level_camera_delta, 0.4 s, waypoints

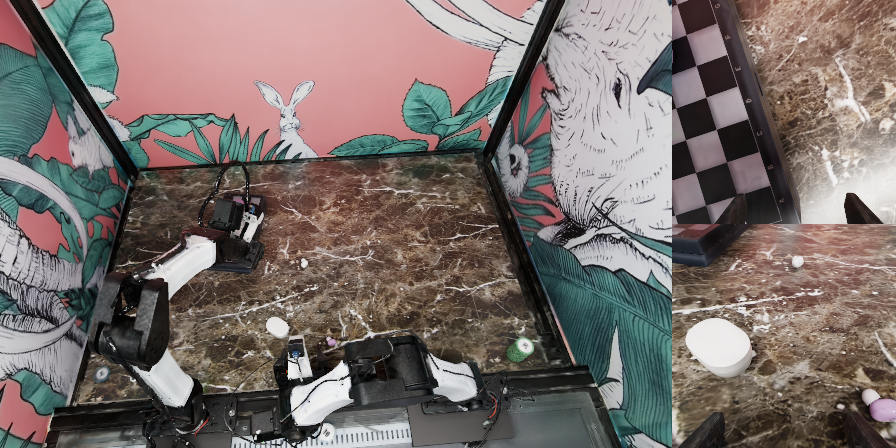R -89 957 280, -10 42 90, 99 -1 11, 73. L -232 909 528, 14 89 43, 92 4 -39, 61. Camera 986, -1 83 56, 100 1 0

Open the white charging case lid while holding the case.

R500500500500500500501 L571500363447506522501
